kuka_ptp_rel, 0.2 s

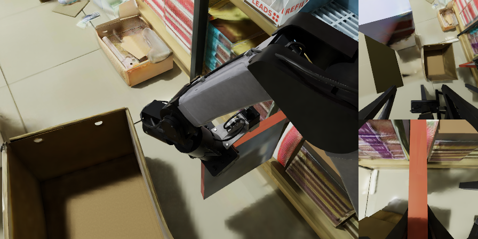R joints 38 128 74 -49 31 116, 304 -182 -195, 15 -53 -83, -96 -28 0, 23. L joints 11 75 99 -84 7 11, 274 354 171, 50 -1 -87, -2 -100 0, 92. Camera -6 14 439, 55 -16 -82, -28 -96 0

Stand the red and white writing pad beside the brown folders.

R: PTP_REL {A1 -0.41, A2 0.31, A3 1.49, A4 1.19, A5 -0.91, A6 -1.24}
R: GRIP(0.0)
L: GRIP(92.0)
